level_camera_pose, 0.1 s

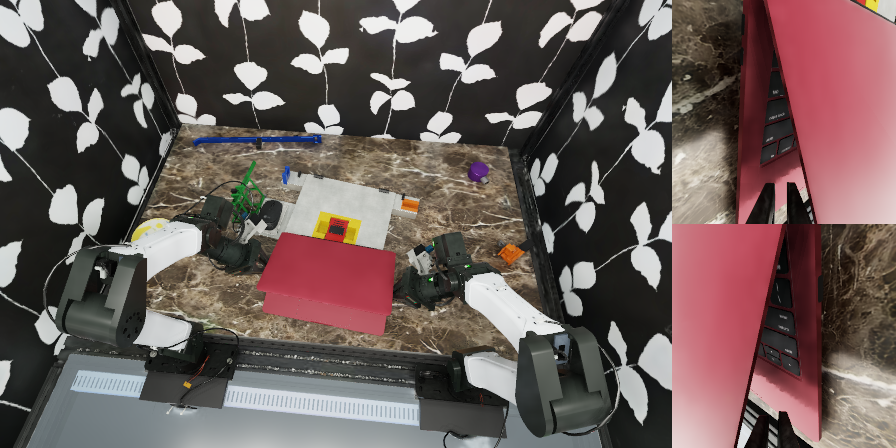R 144 833 338, -69 72 13, 69 70 -18, 7. L -151 835 405, 70 71 0, 71 -70 -12, 7. Camera 909, 1 84 54, 100 -2 0
R536708334431572513569570482007 L462709351570571500571430488007

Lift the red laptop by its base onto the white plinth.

R535710336430570514568571484007 L463711352571571499570430488007
